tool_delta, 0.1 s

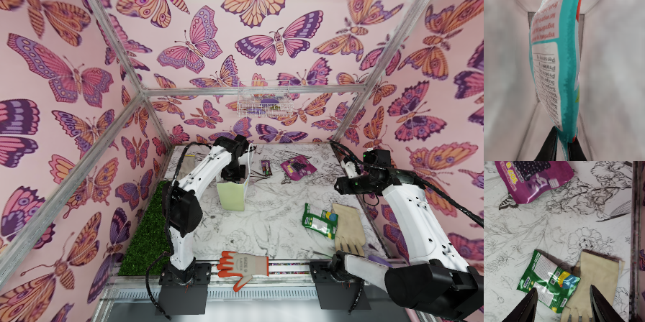R 418 585 333, 0 91 41, 100 -1 1, 50. L -36 625 392, 6 100 5, 99 -6 -8, 10. Camera 797, -1 77 63, 100 1 0

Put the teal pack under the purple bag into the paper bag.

R500500500500500500499 L487493521504489504496
